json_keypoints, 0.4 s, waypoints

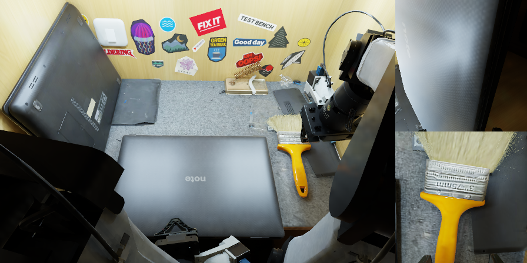R 285 -259 91, 24 2 -97, 9 -100 0, 45. L 99 29 35, 82 11 -57, -56 -7 -82, 51. Camera -80 -2 550, 64 -1 -77, -1 -100 1
{"right": {"points": [255.9, -261.1, 207.9, 282.1, -226.6, 91.3, 287.7, -291.4, 91.6]}, "left": {"points": [1.0, 15.9, 102.9, 79.3, 26.3, 6.0, 118.9, 31.0, 64.2]}}

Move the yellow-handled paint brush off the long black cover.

{"right": {"points": [250.4, -260.3, 207.3, 278.9, -224.2, 91.7, 283.4, -290.0, 91.1]}, "left": {"points": [1.5, 18.3, 100.7, 80.4, 30.2, 4.2, 120.1, 34.1, 63.7]}}
